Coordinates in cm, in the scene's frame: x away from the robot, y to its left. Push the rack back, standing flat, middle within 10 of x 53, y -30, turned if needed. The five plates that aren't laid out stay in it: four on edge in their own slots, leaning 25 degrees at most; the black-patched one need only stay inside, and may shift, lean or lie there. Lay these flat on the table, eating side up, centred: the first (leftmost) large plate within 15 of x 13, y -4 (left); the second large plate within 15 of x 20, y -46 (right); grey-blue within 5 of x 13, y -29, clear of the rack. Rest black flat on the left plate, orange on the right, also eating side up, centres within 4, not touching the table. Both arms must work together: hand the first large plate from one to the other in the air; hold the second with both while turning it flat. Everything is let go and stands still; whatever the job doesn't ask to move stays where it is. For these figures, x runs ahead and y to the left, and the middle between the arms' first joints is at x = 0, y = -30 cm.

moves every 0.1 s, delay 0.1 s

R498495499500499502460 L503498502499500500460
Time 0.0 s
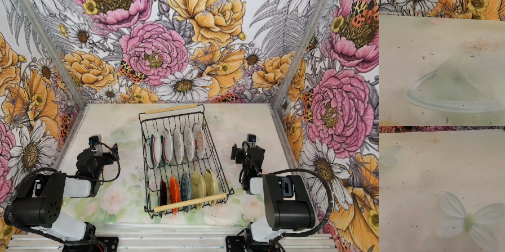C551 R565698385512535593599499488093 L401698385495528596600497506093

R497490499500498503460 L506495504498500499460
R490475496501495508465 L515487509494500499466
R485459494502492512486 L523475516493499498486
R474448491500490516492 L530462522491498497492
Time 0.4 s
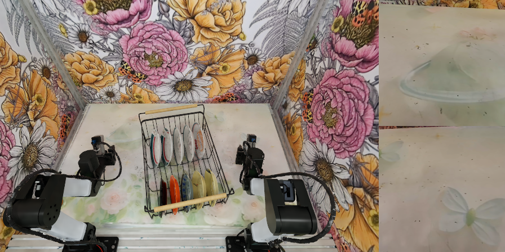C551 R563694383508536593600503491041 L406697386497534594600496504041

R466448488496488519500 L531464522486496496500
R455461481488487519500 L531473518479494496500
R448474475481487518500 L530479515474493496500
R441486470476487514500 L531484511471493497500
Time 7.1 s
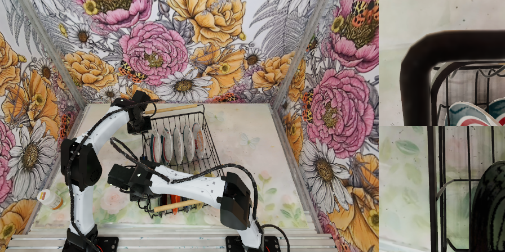C551 R459688325488596527598508518015 L445691398500596530598494520015

R543512510499493490500 L463508490497486507500
R560504511499492485500 L454507484495483510500
R571502513500491482500 L454502480495482511500
R577502516500490479500 L449501475493480512500
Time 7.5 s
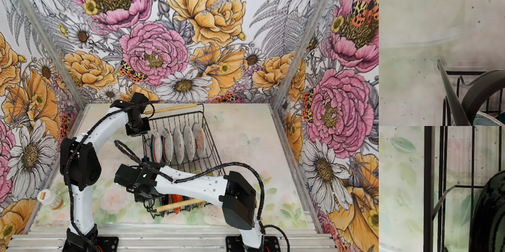C551 R465691327486596524596507528015 L442694397498596528595493529015

R571500516501489481500 L449501472492479512500
R565500516501489484500 L449501469491479512500
R561500517502489486500 L449501466490480513500
R558499517502489487500 L449501463488480513500
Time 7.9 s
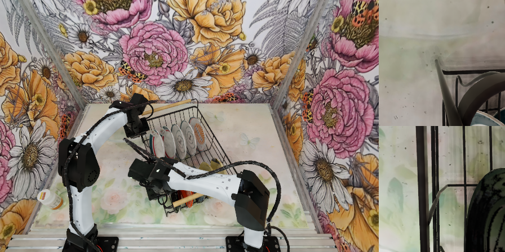C551 R473691328487597522592503539015 L441694395496596526591492540015

R555499519503490488500 L450501460487480513500
R552498520503490489500 L451501458487481513500
R550497522504490490500 L451501456486481513500
R548496524505490490500 L452501454485481512500
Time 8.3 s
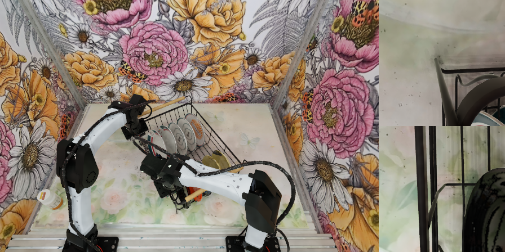C551 R480691331487597520586501552015 L439693392494597523585492553015

R546495526506490491500 L454502452485482512500
R544495528507490492500 L455502450484482512500
R542494530507490493500 L456502448483483512500
R541493532508490494500 L458502448483483511500
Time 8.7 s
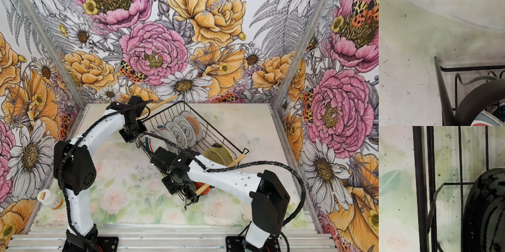C551 R487691334487598517578499563015 L437693388492598520577493564015

R538493533509490494500 L460502446482483511500
R536491534510490495500 L461502444481484510500
R533491536511489496500 L463502443481484510500
R531490537511489497500 L465502441481484510500
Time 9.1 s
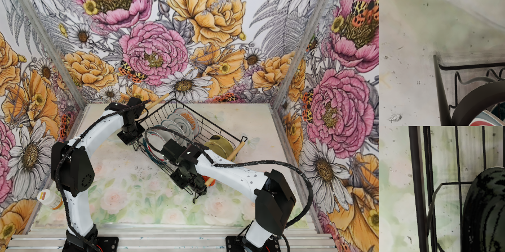C551 R493691339487598515568498573015 L436693385492598517567493573015

R529489539512489497500 L466502440480484509500
R527488541513489498500 L468502439479485509500
R526488543513489499500 L470502439479486509500
R524487545513489499500 L472502438479486508500
